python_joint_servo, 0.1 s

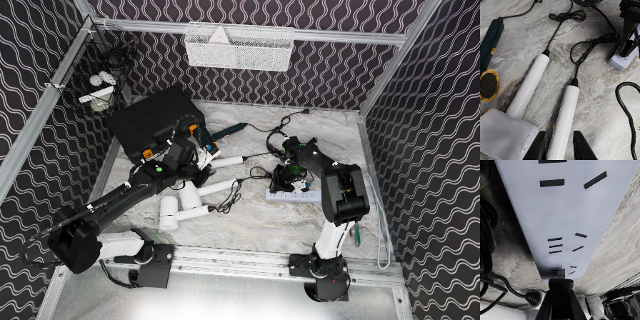R joints 17 105 66 -53 -28 108, 270 -139 54, -17 44 -88, -98 -2 18, 13. L joints -32 69 49 -26 13 12, 272 92 175, 46 -53 -71, -76 -65 0, 26. Camera -163 -30 988, 51 2 -86, 7 -100 1
right.servo_j([0.302, 1.833, 1.148, -0.931, -0.494, 1.879])
right.gripper.move(0.013)
left.servo_j([-0.554, 1.210, 0.856, -0.452, 0.221, 0.207])
left.gripper.move(0.026)

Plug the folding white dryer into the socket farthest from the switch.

right.servo_j([0.266, 1.864, 1.144, -0.947, -0.473, 1.839])
right.gripper.move(0.000)
left.servo_j([-0.554, 1.211, 0.852, -0.464, 0.227, 0.209])
